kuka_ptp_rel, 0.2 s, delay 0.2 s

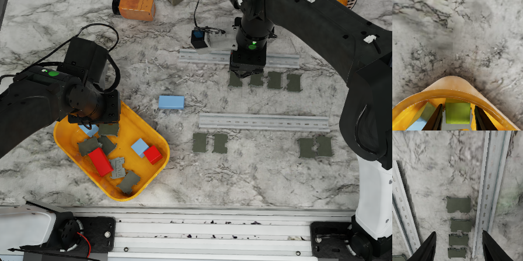R joints 31 123 107 -69 -5 -55, 366 -65 79, 2 11 -99, 100 -7 1, 54. L joints -16 83 46 -40 -4 -19, 264 238 38, 22 1 -97, 5 -100 0, 38. Camera 7 -6 712, 30 6 -95, 2 -100 -5

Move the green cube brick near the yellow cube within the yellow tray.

R: GRIP(53.9)
L: GRIP(35.9)
